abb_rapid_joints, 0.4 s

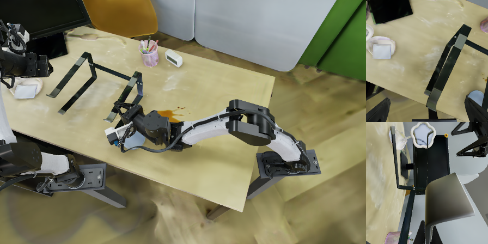R joints 80 131 88 45 32 -88, 195 206 197, 66 75 2, 3 -5 100, 4. L joints 12 78 99 -84 7 11, 279 441 307, 48 -2 -88, -1 -100 1, 92. Camera -234 -3 955, 42 -1 -91, -6 -100 -2
T_ROB_R: MoveAbsJ [80.2,131.5,87.7,44.8,32.1,-87.8], vmax, fine, tool0;
T_ROB_R: g_MoveTo 4.3;
T_ROB_L: MoveAbsJ [12.2,77.8,98.7,-83.7,7.2,11.3], vmax, fine, tool0;
T_ROB_L: g_MoveTo 91.8;

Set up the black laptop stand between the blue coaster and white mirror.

T_ROB_R: MoveAbsJ [77.1,145.9,107.7,40.6,22.3,-97.8], vmax, fine, tool0;
T_ROB_R: g_MoveTo 0.0;
